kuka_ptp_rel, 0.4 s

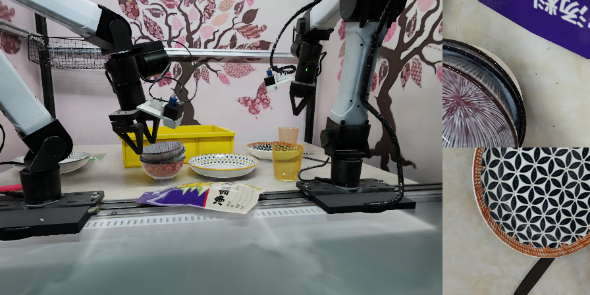R joints -4 77 68 -64 -6 -71, 282 -312 177, 29 7 -96, 89 -40 24, 33. L joints -58 62 43 -55 -3 63, 125 132 108, 21 -20 -96, -84 47 -28, 52. Camera -530 57 216, 97 -16 -18, -16 -99 0

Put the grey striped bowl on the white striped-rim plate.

R: GRIP(33.9)
L: PTP_REL {A1 -0.16, A2 0.55, A3 -2.63, A4 3.01, A5 0.00, A6 0.02}
L: GRIP(52.0)
